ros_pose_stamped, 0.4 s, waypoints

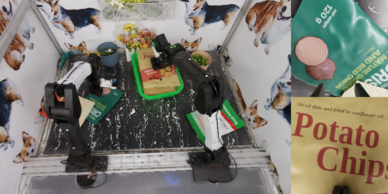R 488 -70 170, 49 15 -86, 28 -96 0, 6. L 374 265 85, 1 0 -100, -100 -7 -1, 40. Camera -133 23 868, 51 -2 -86, -4 -100 0
right_pose: {position: {x: 0.4876, y: -0.0701, z: 0.1705}, orientation: {x: -0.954, y: -0.138, z: -0.263, w: 0.040}}
right_gripper: {position: 0.0064}
left_pose: {position: {x: 0.3745, y: 0.2648, z: 0.0850}, orientation: {x: -0.733, y: 0.680, z: -0.004, w: 0.003}}
left_gripper: {position: 0.0404}

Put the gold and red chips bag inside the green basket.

right_pose: {position: {x: 0.5171, y: -0.0712, z: 0.0891}, orientation: {x: -0.953, y: -0.158, z: -0.254, w: 0.040}}
right_gripper: {position: 0.0020}
left_pose: {position: {x: 0.3743, y: 0.2650, z: 0.0848}, orientation: {x: -0.733, y: 0.681, z: -0.003, w: 0.003}}
